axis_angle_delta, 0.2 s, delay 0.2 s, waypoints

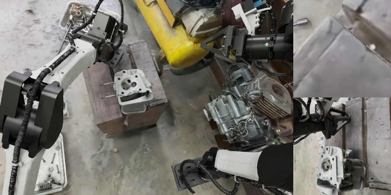R 297 -295 586, 50 59 -64, 3 -74 -67, 93. L 475 -68 332, 32 -36 -88, -74 -68 1, 32. Camera 63 11 1022, 30 -21 -93, -26 -96 13

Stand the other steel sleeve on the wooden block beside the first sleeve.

right position: 0.0 0.0 0.0; rotation: 0.20 0.95 0.25 0.1; gripper: 9.4
left position: -1.0 4.4 6.6; rotation: -0.57 -0.82 -0.01 5.6; gripper: 3.3
